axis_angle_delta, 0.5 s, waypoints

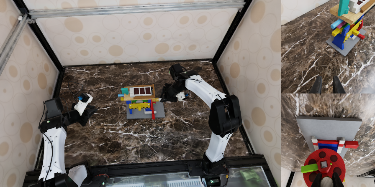R 360 -110 116, 5 48 -88, -100 1 -5, 15. L 278 253 201, 57 -63 -53, -74 -67 0, 19. Camera -113 46 927, 54 -4 -84, -7 -100 0

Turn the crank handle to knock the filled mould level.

right position: 3.9 -0.1 0.8; rotation: 0.06 -0.98 -0.19 7.5; gripper: 1.3
left position: 0.0 0.0 0.0; gripper: 1.9
